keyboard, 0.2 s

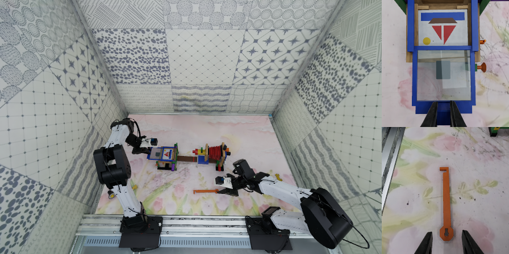R 152 850 257, -71 70 -1, -1 0 100, 35. L -246 796 450, 46 89 -1, -5 2 -100, 16. Camera 906, 0 78 62, 100 0 0

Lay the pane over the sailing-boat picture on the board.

R> x1 L> d1 x16
